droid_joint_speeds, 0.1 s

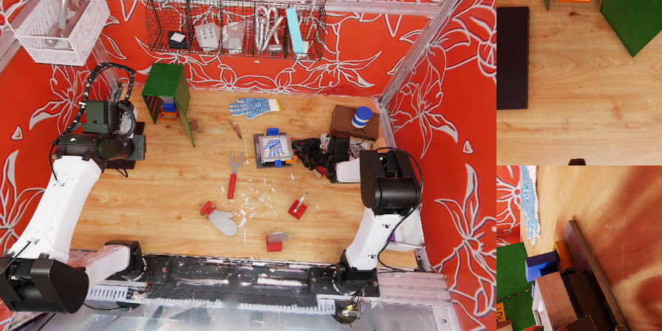R joints 3 113 47 32 -35 69, 444 -179 46, 64 61 -47, -34 -32 -88, 42. L joints 1 64 62 -52 1 0, 295 310 217, 58 1 -82, 2 -100 0, 0. Camera -118 -13 857, 50 1 -86, 6 -100 2

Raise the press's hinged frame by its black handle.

[0.04, 0.08, 0.04, 0.06, 0.02, 0.03, 0.54, 0.00, 0.00, 0.00, 0.00, 0.00, 0.00, 1.00]
